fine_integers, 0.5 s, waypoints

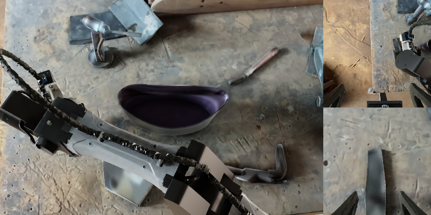R 348 200 30, 47 11 -88, 28 -96 3, 61. L 278 330 298, 45 0 -89, 0 -100 0, 93. Camera 2 1 859, 40 -1 -92, -7 -100 -2
34780,19969,3041,-29732,-4316,-7637,6121,27759,32964,29805,30568,59,7235,9320

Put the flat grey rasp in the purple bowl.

35107,20452,1193,-29388,-4155,-7842,6009,27758,32961,29810,30566,59,7238,9320
